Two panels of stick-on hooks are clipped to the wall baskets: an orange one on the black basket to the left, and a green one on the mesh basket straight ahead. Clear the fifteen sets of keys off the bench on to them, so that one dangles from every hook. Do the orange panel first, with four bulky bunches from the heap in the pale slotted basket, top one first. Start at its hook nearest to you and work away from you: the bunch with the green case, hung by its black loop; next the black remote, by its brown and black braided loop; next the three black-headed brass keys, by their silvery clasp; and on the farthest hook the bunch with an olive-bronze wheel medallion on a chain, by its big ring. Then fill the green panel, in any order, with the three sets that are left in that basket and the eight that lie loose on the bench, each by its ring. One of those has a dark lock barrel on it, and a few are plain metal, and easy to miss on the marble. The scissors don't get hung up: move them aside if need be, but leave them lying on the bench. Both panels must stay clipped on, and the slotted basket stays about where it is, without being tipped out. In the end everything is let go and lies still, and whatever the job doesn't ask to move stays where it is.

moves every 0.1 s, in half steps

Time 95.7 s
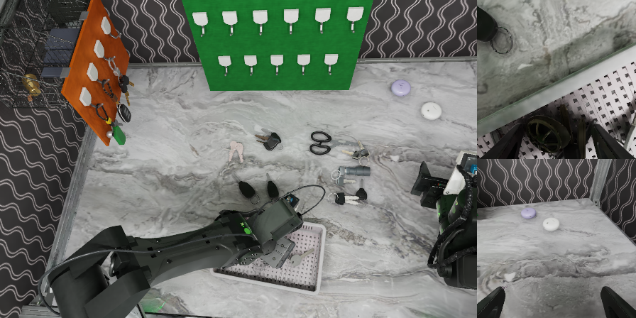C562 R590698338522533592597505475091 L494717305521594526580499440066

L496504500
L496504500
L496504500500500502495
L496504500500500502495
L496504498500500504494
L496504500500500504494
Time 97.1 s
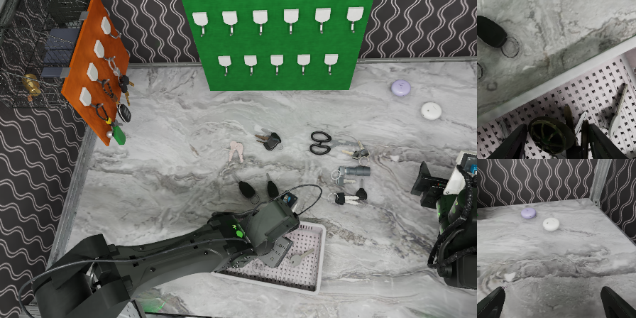C562 R590698338522533592597505475091 L495710305528591530579496439058

L516388497520498469500
L508406500516496475500
L500442502511496485500
L498468502507496492500
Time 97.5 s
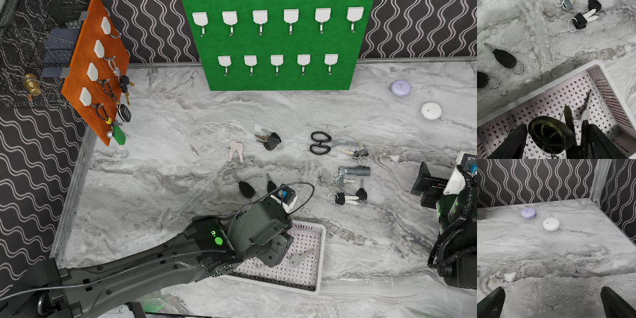C562 R590698338522533592597505475091 L497697305539585536578491438058

L498484502504496496500
L498486502504496496500
L500484504504496496500
L500484504504496496500
L500484504506496496500
L502484504506496496500
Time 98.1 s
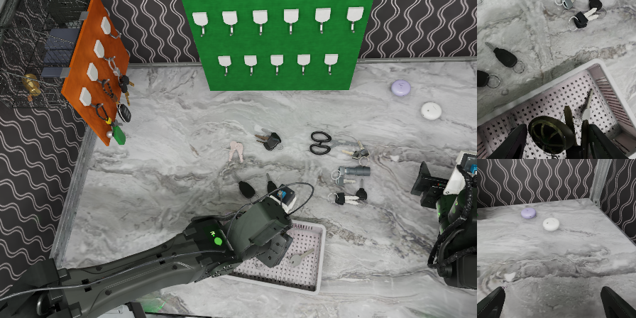C562 R590698338522533592597505475091 L497697305538585536578491438058

L502484504506496496500
L502482504504496494500
L502482504504496494500
L502482504504496494500
L502482504504496494500
L502482504504496494500
L502484504504496494500
L502484504504496496500
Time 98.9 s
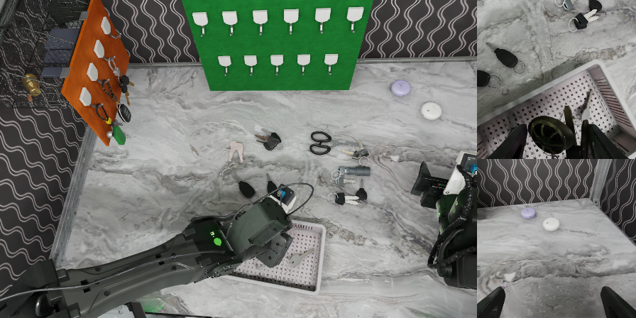C562 R590698338522533592597505475091 L497697305539585537578491439058

L502486504504498496500
L502490504
L502490502
L502490502
L502490502
L502490502
L502490502
L502492502
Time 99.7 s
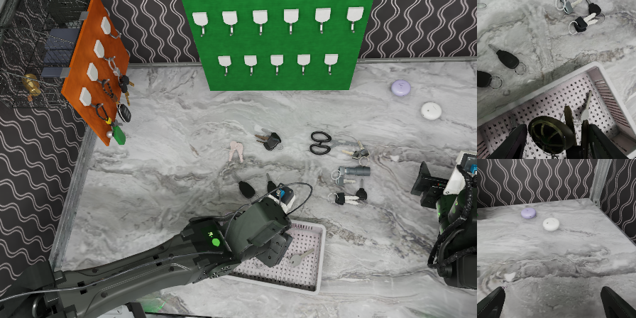C562 R590698338522533592597505475091 L497696305539584538579490439058

L502494502
hold
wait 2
L475496518496474498500
L448494535490450497500
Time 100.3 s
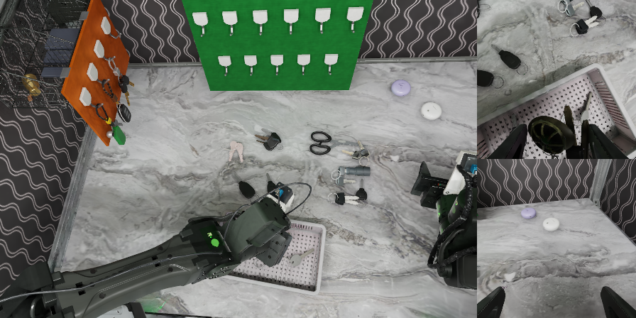C562 R590698338522533592597505475091 L496695305538584539581489443058

L423492549486430497500
L409494556484420497500
L407494556484416497500
L409492554484414497500
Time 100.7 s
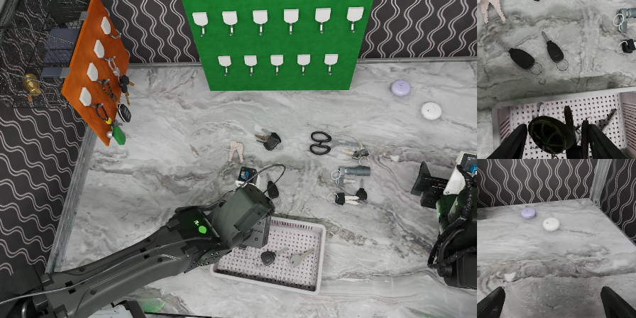C562 R590698338522533592597505475091 L483695313524586545596485478058

L411490556486412495500
L409494556488412495500
L407506554488412497500
L405514550488412499500
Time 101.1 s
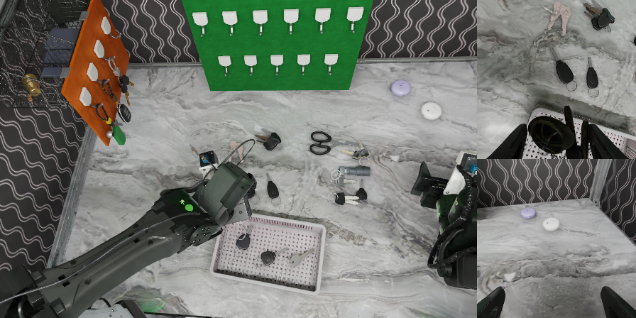C562 R590698338522533592597505475091 L470693322508588548596480521058

L405520550490412501500
L405520548492412500500
L403520550494412500500
L403522550496412500500
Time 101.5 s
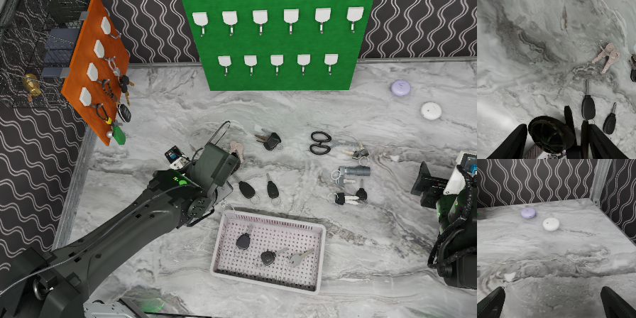C562 R590698338522533592597505475091 L458696329492589545580479556058

L403526548496414500500
L405528544498416502500
L420536529494430504500
L435540518491444509500
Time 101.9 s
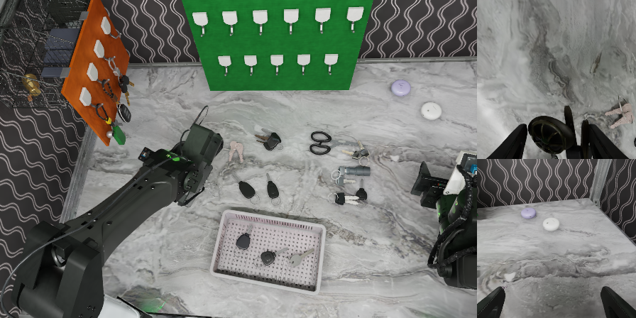C562 R590698338522533592597505475091 L444700338475589538548477585058

L456550501485466511500
L467556490479480513500
L473558484475488516500
L475560482473492516500
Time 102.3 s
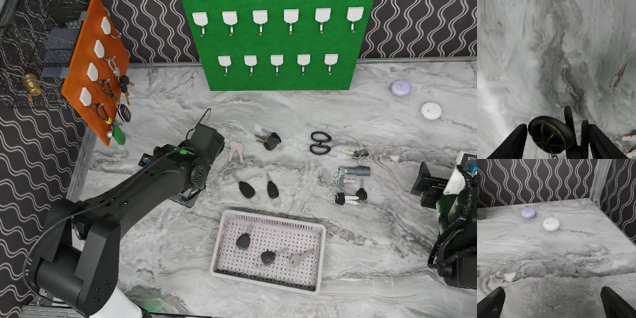C562 R590698338522533592597505475091 L441708337469590529540485591058

L475542486479494513500
L477524487485496511500
L479510491491496509500
L479506491491496509500
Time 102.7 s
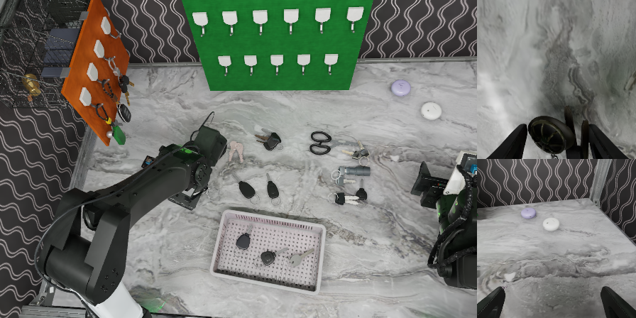C562 R590698338522533592597505475091 L441711337467591526539488591058

L479508491491496509500
L481508491491496509500
L479506491491496509500
L479506491491496509500
L479506491491496509500
L479506491491496509500
L479508491491496509500
L483508491491498509500
L487508491492498506500
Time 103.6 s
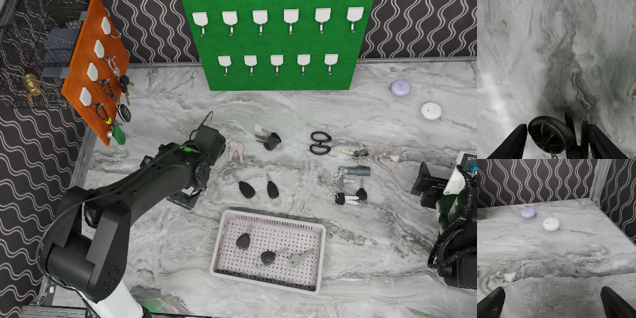C562 R590698338522533592597505475091 L439712337465591524538490592058

L491504491494500504500
L494504492494500504500
L494504492494500504500
L494504492494500502500
L494504494
L494504494
L494504494
L494504492
L496504494
L496504494
L496504494
L496504494
L496510492494500504500
L495516490492500504500
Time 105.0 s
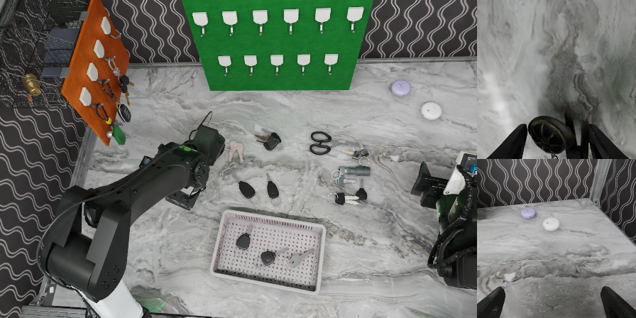C562 R590698338522533592597505475091 L439712337464590523538491592058

L495518490490500505500
L495520488490500505500
L495520488490500505500
L495516490492500504500
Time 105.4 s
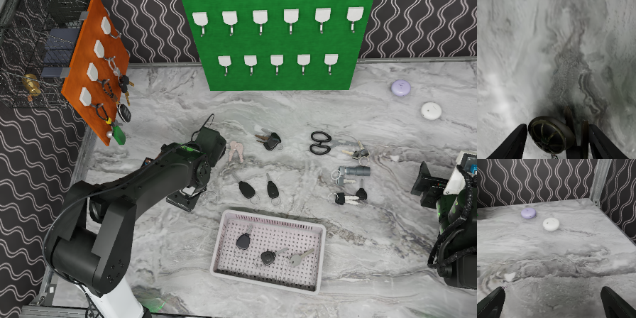C562 R590698338522533592597505475091 L438714336463591520538495592058

L495518488490500505500
L493520488490500505500
L493518488490500505500
L495514490492500504500
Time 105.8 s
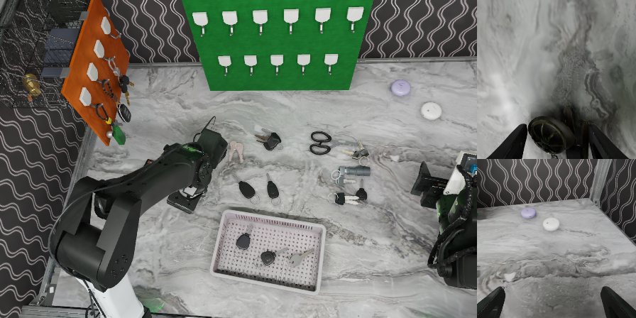C562 R590698338522533592597505475091 L438717335462591518538498593058

L496508492494500502500
L496504492
L498504492
L498504494
L498504494
L496504494
L496504492
L496504492
L496506492
L496506492
L496504492
L496504492
L496506492
L496506492
L496504492
L496504492
L496506492
L496504492
L496504492
L496506492
L496506492
L496504492
L496504492
L496504492
L496504492496500502514
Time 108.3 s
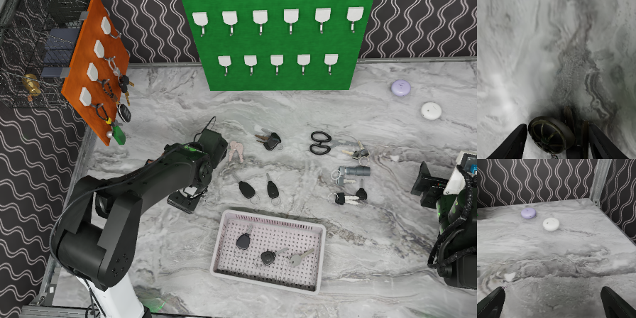C562 R590698338522533592597505475091 L438717335462591518538498593061

L496506492496500502514
L496504492496500502509
L496504492
L496504492
L496504492
L496504492
L496504492
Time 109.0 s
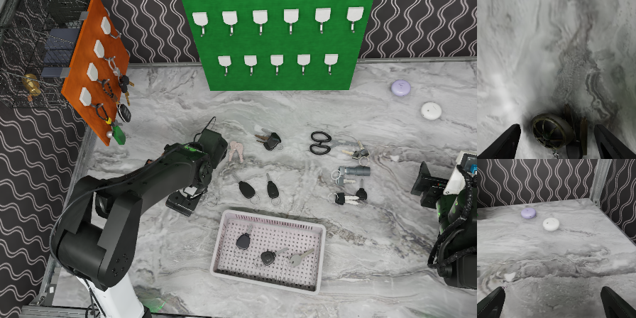C562 R590698338522533592597505475091 L438717335461591517538498593071

L498504494
L498504494
L498504496
L498504496
L498504496
L498504496
L498504496
L498504496
L498504496
L498504496
L500502496
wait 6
L504470508510500495500
L509436517521500491500
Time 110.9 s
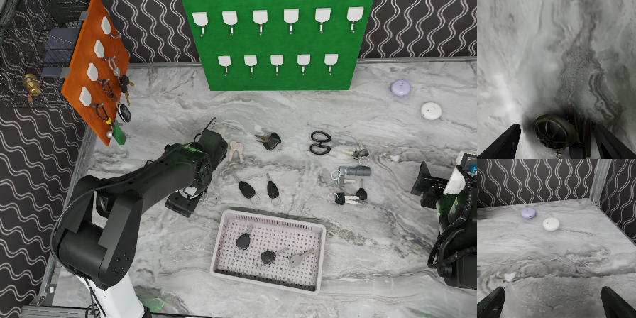C562 R590698338522533592597505475091 L437717335461591517538499593071

L511412521527506486500
L514394525529512484500
L509418519511536491500
L505450512490556501500
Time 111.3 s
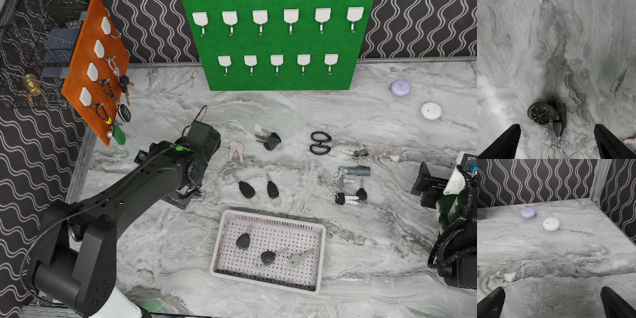C562 R590698338522533592597505475091 L439705337467590529541487590071

L504470508476572507500
L511472509472580506500
L517468513474586504500
L517470513476590501500
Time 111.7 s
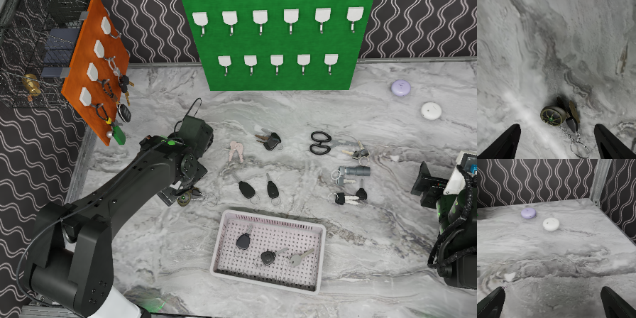C562 R590698338522533592597505475091 L437703337470592524572505569071

L517470513478590501500
L517468513480592501500
L519464517482592499500
L519464519484594497500
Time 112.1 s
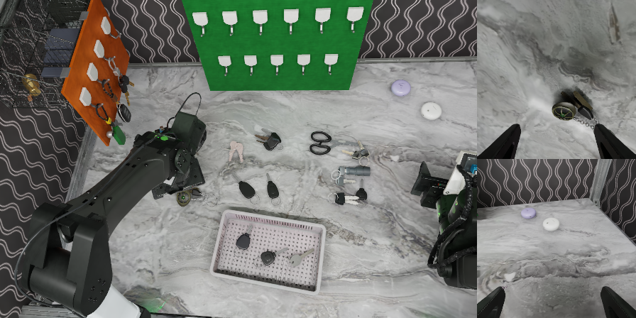C562 R590698338522533592597505475091 L437703337475595520593517533071

L519464519486594497500
L519466519488594495500
L521468519492596495500
L521468519494596494500
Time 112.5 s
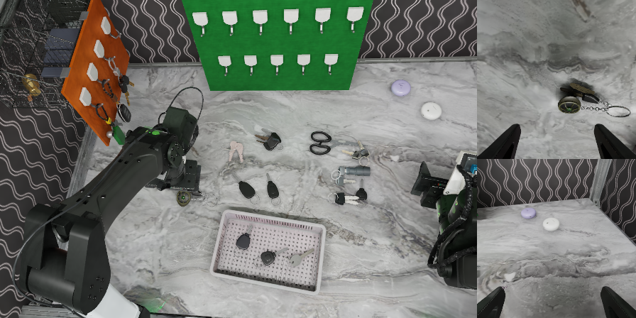C562 R590698338522533592597505475091 L437702337482597516597520489071

L521468521496596494500
L521466521498596492500
L520464525501596492500
L520464525503596490500
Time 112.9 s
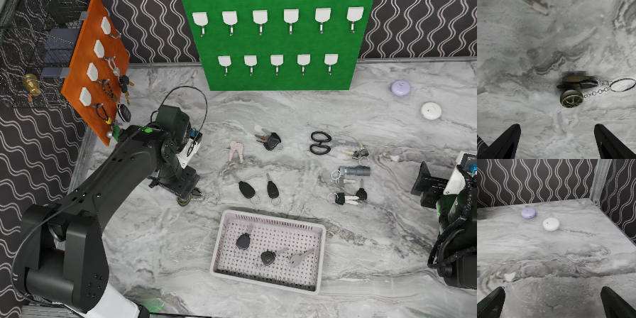C562 R590698338522533592597505475091 L437702337488598513584517448071

L522466525505596490500
L524464525507598490500
L524466527509598489495
L524466527511598489495
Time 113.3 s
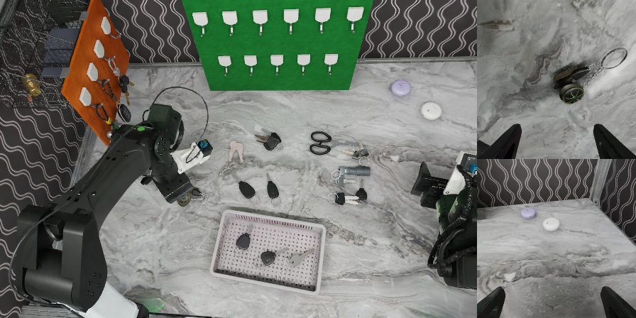C562 R590698338522533592597505475091 L437702336494599511554512417069

L524466527513598489500
L524468527515598487500
L524470529517598487500
L524472529519598487500
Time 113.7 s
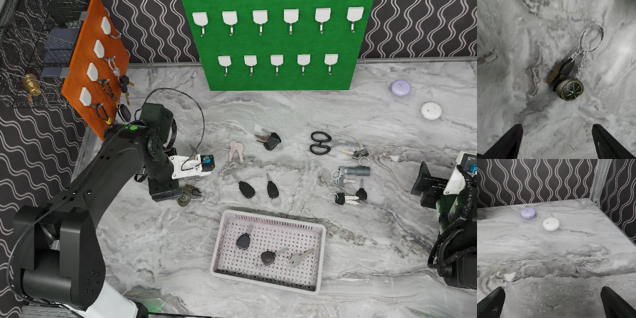C562 R590698338522533592597505475091 L437702336501600510514509401067

L526474528521596487500
L526478526521592485500
L525490522517576485500
L523502519511562485500
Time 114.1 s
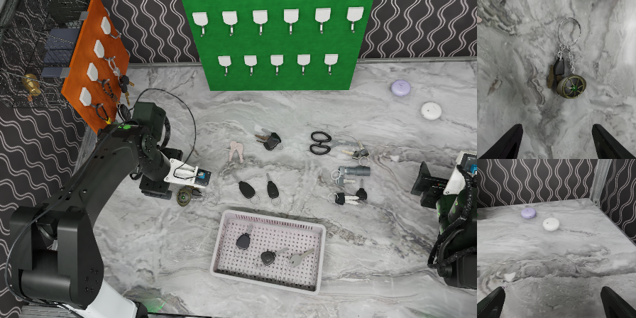C562 R590698338522533592597505475091 L437702337507599511476512404067

L523518513503542486500
L520534507495528488500
L520542505491516489500
L518542503491510489500
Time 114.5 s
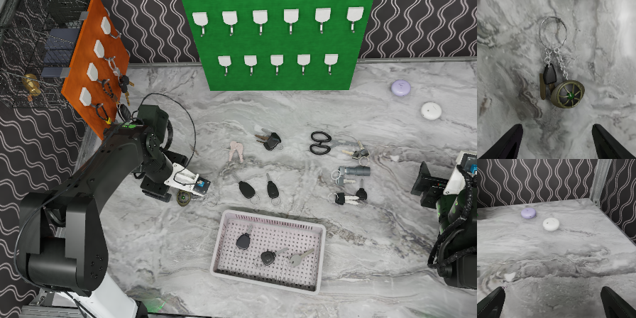C562 R590698338522533592597505475091 L437709336507600503464506407067

L520524507497506486500
L521508509501504486500
L521496513505504486500
L521492513507504486500
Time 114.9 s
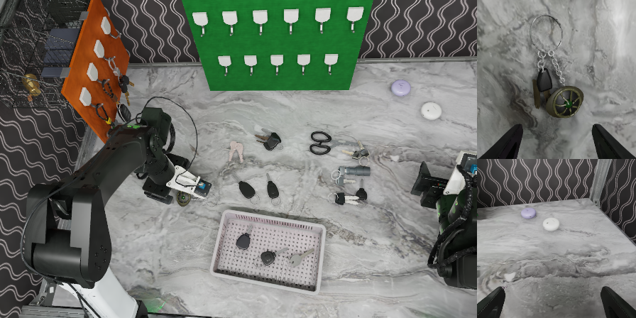C562 R590698338522533592597505475091 L437711336507600501463503407067

L521492513507504486500
L521494513507504486500
L521492511505504486500
L521492511505504486500
L521494511505502486500
L521494511505502486500
L521492511505502486500
L519492511505502486500
L519494511505502486500
L519494511505502486500
L519492511505502486500
L519492511505502486500
L521494511505502486500
L521492511505502486500
L521494511505502486500
L519494511505502488500
L519492511505502488500
L519492511505504488500
L519494511505504486500
L519494511505502486500
L521492511505502488500
L521492511505502488500
L519494511505502488500
L519494511505502488500
L519494511505502488500
L521492511505502488500
L519492511505502488500
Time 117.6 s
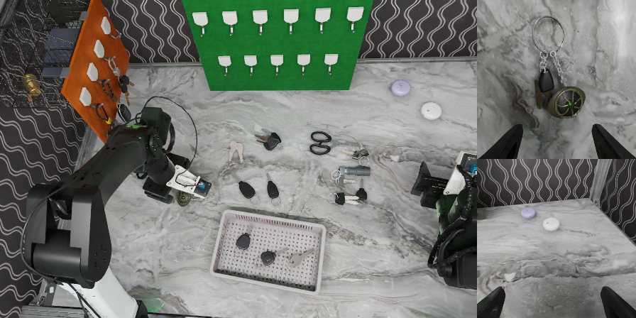C562 R590698338522533592597505475091 L437711336508600501463504407067

L519494509505502488500
L517494509505502490500
L517494509505502490500
L514494507503502490500
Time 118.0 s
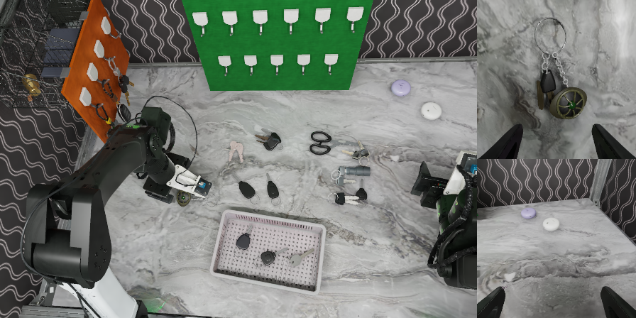C562 R590698338522533592597505475091 L438711337509600501463505407067

L514494507503502490500
L514494507503502490500
L514494507503502490500
L514494507503502490500
L514494507503502490500
L510494507503502492500
L506494508504502496500
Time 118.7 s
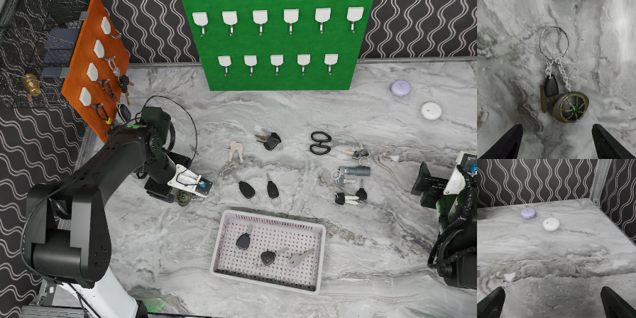C562 R590698338522533592597505475091 L439711337512599502463506407067

L504496506
L502496506
L502496504
L506500502
L510504497500500498500
L512508495
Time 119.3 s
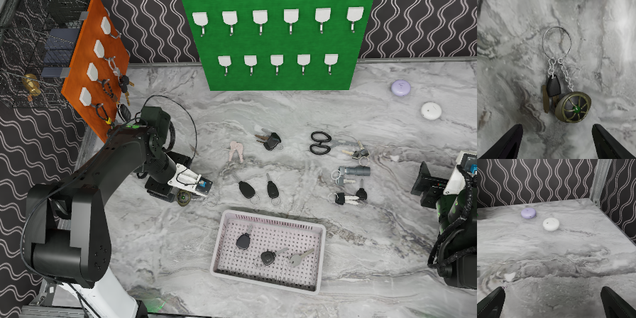C562 R590698338522533592597505475091 L440711337513599502462507408067

L513512489496500498500
L511512489
L511514491
L509518489494498500500
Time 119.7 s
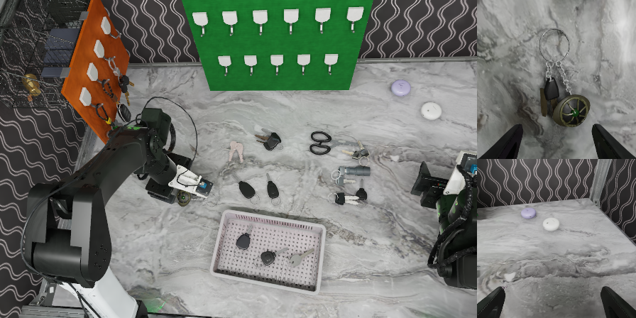C562 R590698338522533592597505475091 L440712337514599502462507408067

L509522489492498500500
L507524490492498502500
L507522490492500502500
L507520490492500500500
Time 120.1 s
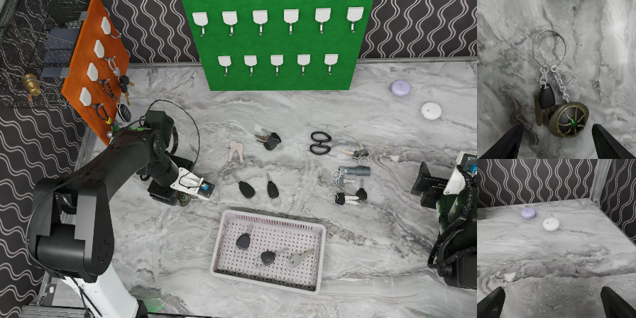C562 R590698338522533592597505475091 L440715336513599498463503407067

L505522488492500502500
L505522488492500502500
L505522488492500502500
L505516490492500502500
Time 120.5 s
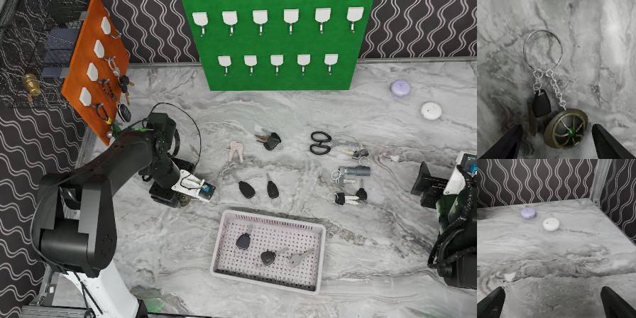C562 R590698338522533592597505475091 L440718335513599495463500407067

L505512492
L506506494
L506502494
L506502496
L506502496
L506500496
L506500496
L506500496
L506502496
L506500496
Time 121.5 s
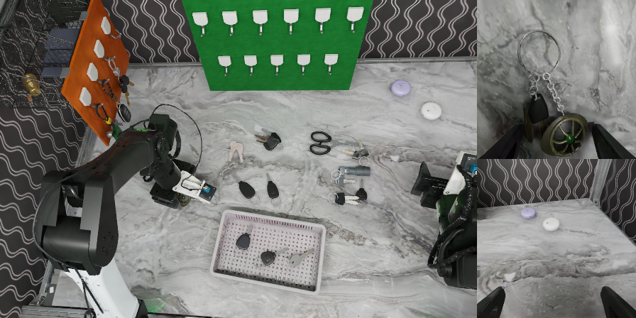C562 R590698338522533592597505475091 L440719334513599494462499407067

L504500496
L504500496
L502500496
L502502496
L502500496
L502500496
L502500496
L502500496
L502500496
L502500496
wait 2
